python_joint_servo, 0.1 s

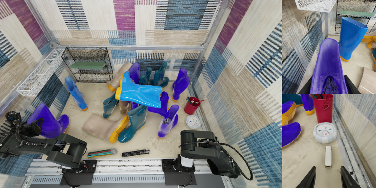R joints -103 77 29 -53 -64 -101, 116 -475 89, 89 -12 -45, -14 -99 -1, 44. L joints 84 60 53 -47 69 49, 182 505 268, 95 11 -30, 13 -99 3, 47. Camera -133 -68 868, 64 -1 -77, -1 -100 1
right.servo_j([-1.800, 1.337, 0.503, -0.934, -1.117, -1.771])
right.gripper.move(0.044)
left.servo_j([1.462, 1.040, 0.930, -0.821, 1.203, 0.862])
left.gripper.move(0.047)

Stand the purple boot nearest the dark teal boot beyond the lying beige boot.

right.gripper.move(0.045)
left.servo_j([1.508, 1.057, 0.943, -0.918, 1.190, 0.989])
left.gripper.move(0.044)
